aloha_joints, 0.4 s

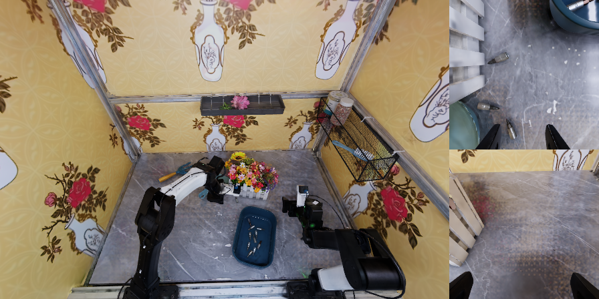R joints -1 84 14 43 -2 2, 350 -307 83, 90 1 -43, 0 -100 -3, 93. L joints -31 122 98 -56 15 67, 365 34 86, 2 -32 -95, -98 16 -7, 42. Camera -104 13 892, 70 0 -71, -2 -100 -2
[-0.546, 2.124, 1.716, -0.974, 0.265, 1.174, 0.45, -0.011, 1.461, 0.249, 0.755, -0.030, 0.033, 1.00]

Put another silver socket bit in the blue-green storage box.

[-0.411, 2.227, 1.822, -1.076, 0.340, 1.353, 0.46, -0.011, 1.461, 0.249, 0.755, -0.030, 0.033, 1.00]
